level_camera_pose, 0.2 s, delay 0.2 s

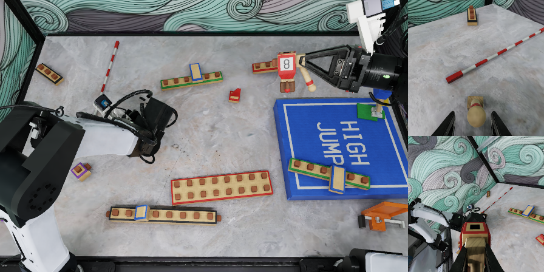R 185 397 356, -94 12 32, 32 60 73, 21. L -246 682 386, -63 51 58, 65 -4 75, 43. Camera 717, 0 89 45, 100 0 0
R546599339406512532532560573021 L438670347437551558565496575043

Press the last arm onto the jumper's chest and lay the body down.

R546599339406512532532560573008 L437675349437551558567499574042
